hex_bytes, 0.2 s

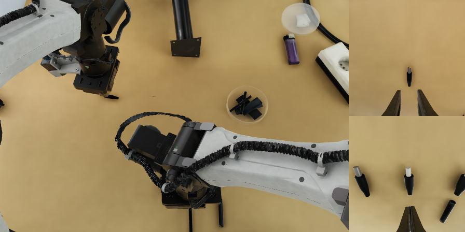R 21 686 119, 0 100 -10, 100 0 2, 3. L -160 663 355, 0 100 -1, 19 1 98, 23. Camera 711, -1 92 40, 100 1 0

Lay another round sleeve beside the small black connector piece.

8008008008097FE80AFFF7FF7F6896800800800C23
